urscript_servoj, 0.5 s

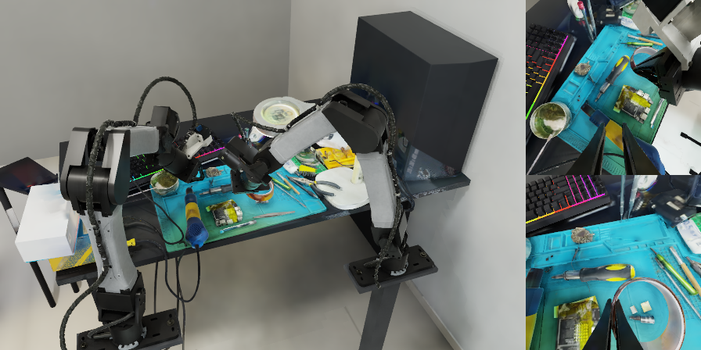R joints 47 109 64 -14 31 45, 361 -48 61, 68 -2 -73, -10 -99 -6, 7. L joints -25 94 66 -28 20 27, 351 85 134, 33 -53 -78, -85 -53 0, 23. Camera -601 208 854, 76 -24 -61, -31 -95 0
servoj([0.8217, 1.9078, 1.1237, -0.2374, 0.5426, 0.7934]) # right
rq_move(237) # right
servoj([-0.4334, 1.6467, 1.1465, -0.4821, 0.3455, 0.4796]) # left
rq_move(191) # left

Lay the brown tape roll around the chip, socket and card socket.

servoj([0.8171, 1.9478, 1.1332, -0.2809, 0.5021, 0.7789]) # right
rq_move(255) # right
rq_move(190) # left
